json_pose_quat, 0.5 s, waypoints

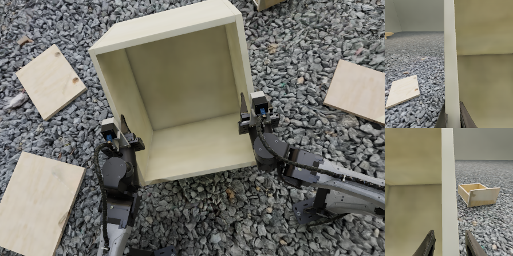R 308 -155 401, 99 -13 -4, -13 -99 -1, 39. L 370 194 390, 99 -10 -7, -10 -100 -1, 14. Camera -7 -4 1191, 34 2 -94, -30 -95 -13
{"right": {"position": [0.308, -0.155, 0.401], "rotation": [0.042, 0.721, -0.052, 0.690], "gripper": 0.039}, "left": {"position": [0.370, 0.194, 0.390], "rotation": [0.030, 0.729, -0.038, 0.683], "gripper": 0.014}}

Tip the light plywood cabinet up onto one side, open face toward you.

{"right": {"position": [0.309, -0.151, 0.402], "rotation": [0.040, 0.727, -0.035, 0.685]}, "left": {"rotation": [0.030, 0.729, -0.037, 0.683], "gripper": 0.000}}
